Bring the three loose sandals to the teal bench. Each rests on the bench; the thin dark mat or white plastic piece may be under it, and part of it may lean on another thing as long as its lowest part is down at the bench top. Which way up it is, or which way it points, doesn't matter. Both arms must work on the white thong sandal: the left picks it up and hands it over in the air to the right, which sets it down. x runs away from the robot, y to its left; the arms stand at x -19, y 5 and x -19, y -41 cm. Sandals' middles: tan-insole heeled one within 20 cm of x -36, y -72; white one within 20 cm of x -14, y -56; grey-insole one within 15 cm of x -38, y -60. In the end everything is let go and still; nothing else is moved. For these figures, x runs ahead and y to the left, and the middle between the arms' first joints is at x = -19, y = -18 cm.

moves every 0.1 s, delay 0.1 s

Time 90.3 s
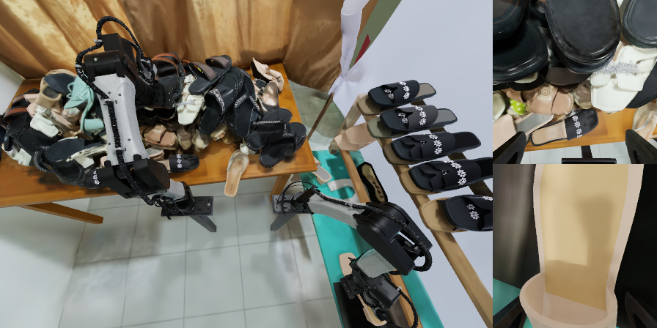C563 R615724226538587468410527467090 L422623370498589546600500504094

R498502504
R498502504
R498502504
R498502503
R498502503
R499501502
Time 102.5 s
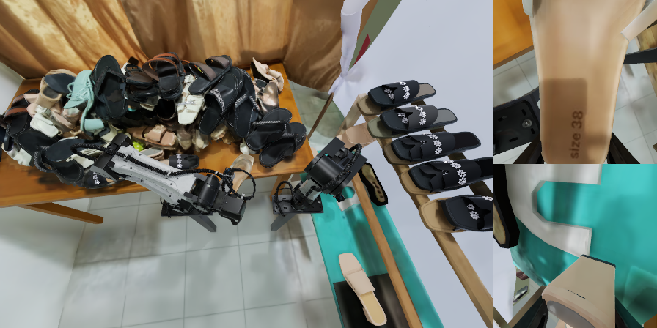C563 R598710336550585515420552470052 L477675300515595527593495465054

R488482469478504497490 L479494499496538509490
R495478472481505498490 L484494503496535508490
R501477472483507499490 L489495507497532507490
R503477472484508499490 L493494507496532505490
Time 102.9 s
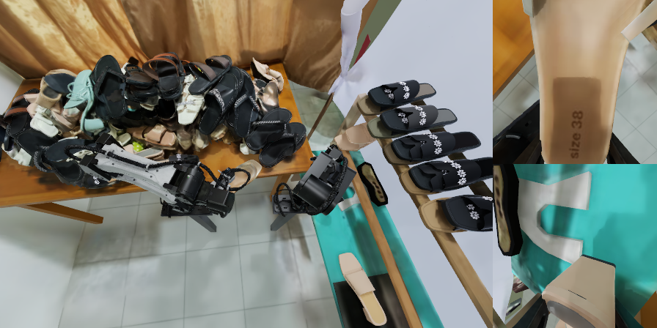C563 R595705330553585503421551465052 L472672302520596519577497436054

R499480467483509501490 L498492506496532503490
R496482462482510503490 L501490505496532501490
R495481454482513504490 L505489506496533500490
R494480450483515504490 L506489507496533499490
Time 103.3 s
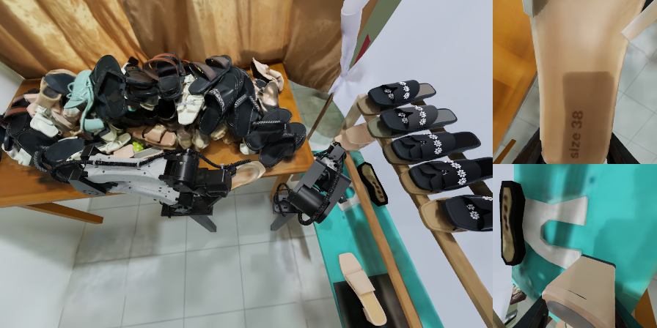C563 R595701325551585493418546465052 L470669308520597515561500421054

R492477448484517504490 L508489509497534498490
R490474448484517505490 L510489510497535497490
R497470451486517503490 L511489512497535496490
R503467453488516502490 L512488514497535495490
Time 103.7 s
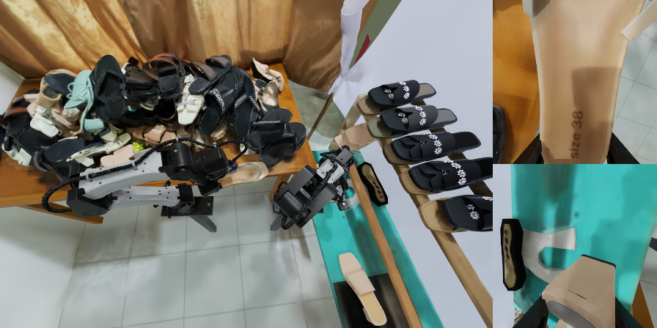C563 R594696313547586480412542477052 L468666315521597512542503409054

R509471450491518499490 L513489517497536495490
R512476448493519498490 L513489519496537494490
R509485447496521497490 L513489521496538492490
R508491450499521496490 L512489523496538491490
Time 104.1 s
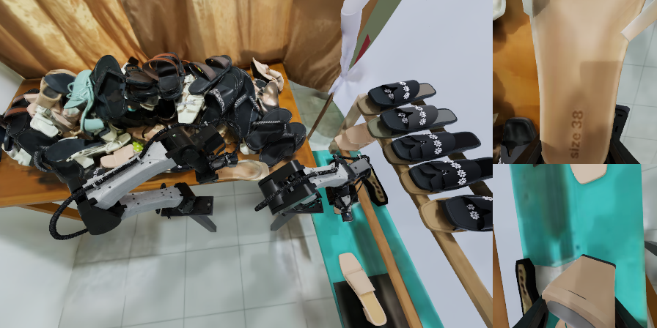C563 R597690298541585466410544500052 L467663324520598508520504402054

R515493453504523490490 L511489525496537489490
R520495452507526485490 L510489528496536489490
R520503448508530482490 L509491528496530488490
R519510446509533480490 L509491527495525488490
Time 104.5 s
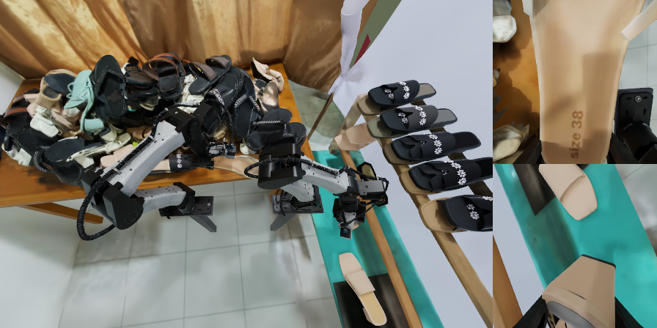C563 R600688281538582458421552531052 L465660336520598501493502400054

R516522450509532481490 L509494520494517488490
R516525454509532480490 L510495515494511489490
R513529461508530481490 L512497504494507489490
R511530463507529482490 L514498498494505490490
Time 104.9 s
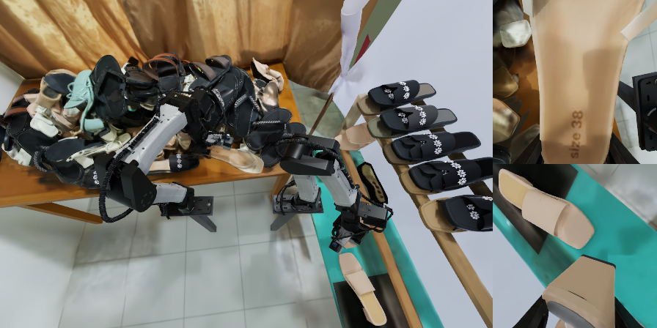C563 R600699266530584455443554562052 L463659345521598498480502402054

R507531470505522487490 L515499494493503490490
R505531476503516491490 L514499494493502490490
R504527488501509495490 L514499494493502490490
R503525496500504497490 L514499494493502490490
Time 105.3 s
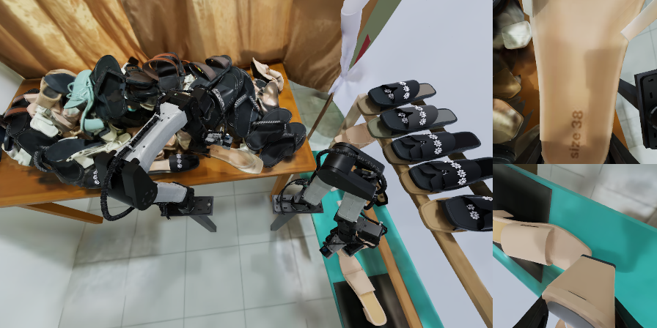C563 R599711259525586455461551577052 L463659346522598497477503403054

R499523502501502500490 L514498494494501491490
R494523505503502503490 L512498495495500492490
R495515504502502502490 L510497496496500493490
R497509502 L507498497497500495490
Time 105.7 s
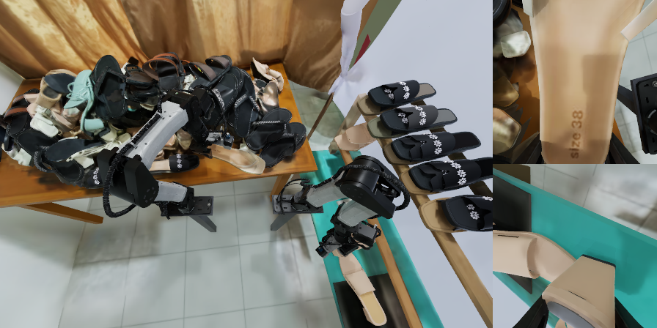C563 R598719259523587457462549579052 L465659345526596493476500403054

R498505501501501501528 L504499498498500497490
R497505502501501502528 L502499498
R496505502501501502524
R493506503502501503500
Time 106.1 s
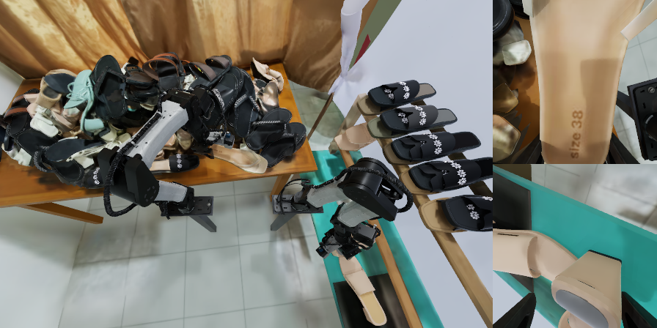C563 R599719259525586456464551578079 L467658344530595491476498403054

R492507504502501504500
R492507504502501504500
R493505504502501504500
R494503503501500503500
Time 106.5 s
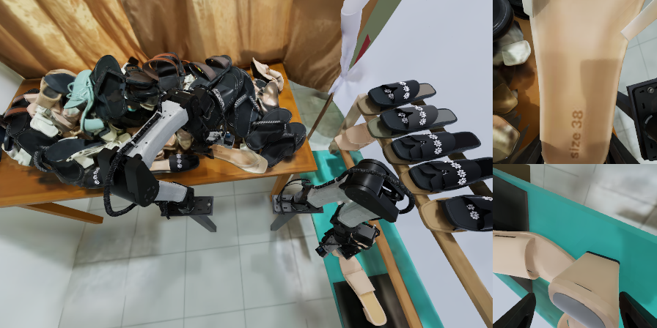C563 R599720259524587457464550579079 L467658344530595491476498403054

R495502502
R496502502
R496502502
R497501501
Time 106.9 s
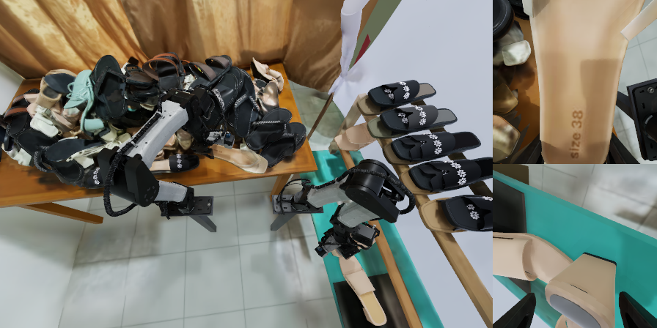C563 R598720260523587457464549579079 L467658344530595491476498403054

R497501500
R498500500
hold
hold
